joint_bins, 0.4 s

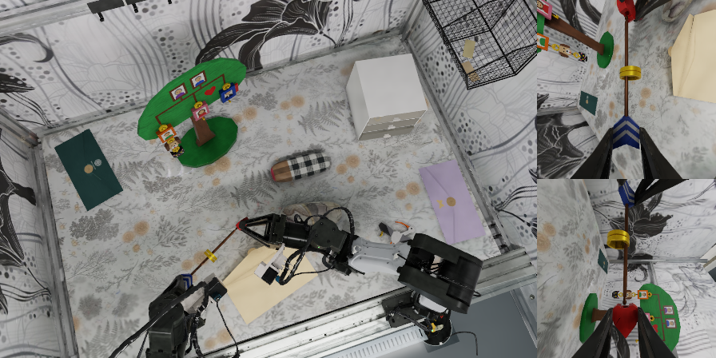R joints 47 102 37 65 -15 -88, 287 66 177, 47 88 0, 3 -1 100, 32. L joints -24 38 43 -51 -3 50, 205 231 190, 67 -20 -72, -73 -38 -58, 31. Camera 116 69 1112, 27 -9 -96, -31 -95 0

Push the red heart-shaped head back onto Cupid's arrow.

133 130 131 128 133 129 0 128 128 128 128 127 127 0
